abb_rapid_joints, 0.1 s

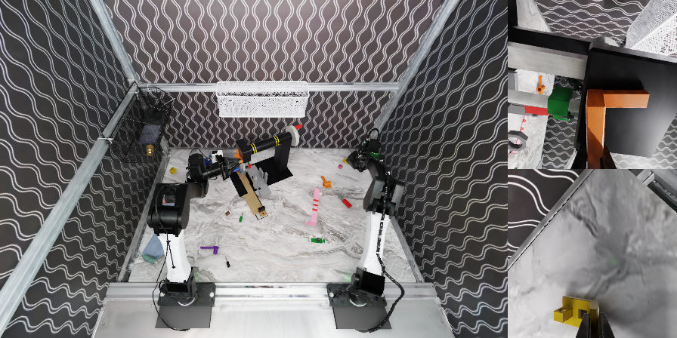R joints -17 155 134 -31 -11 30, 635 -466 19, 63 0 -78, -54 -72 -44, 6. L joints -3 116 63 52 62 -100, 478 134 204, 44 -90 -1, 17 7 98, 10. Camera -125 62 900, 63 0 -78, 0 -100 0
T_ROB_R: MoveAbsJ [-17.0,154.5,133.9,-31.4,-10.7,30.4], vmax, fine, tool0;
T_ROB_R: g_MoveTo 6.3;
T_ROB_L: MoveAbsJ [-2.7,115.6,62.7,52.4,61.5,-99.8], vmax, fine, tool0;
T_ROB_L: g_MoveTo 9.9;

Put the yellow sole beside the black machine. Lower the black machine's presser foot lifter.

T_ROB_R: MoveAbsJ [-16.0,151.9,134.7,-37.0,-9.8,32.2], vmax, fine, tool0;
T_ROB_R: g_MoveTo 0.0;
T_ROB_L: MoveAbsJ [-2.8,116.0,61.9,54.4,60.8,-89.8], vmax, fine, tool0;
T_ROB_L: g_MoveTo 0.0;
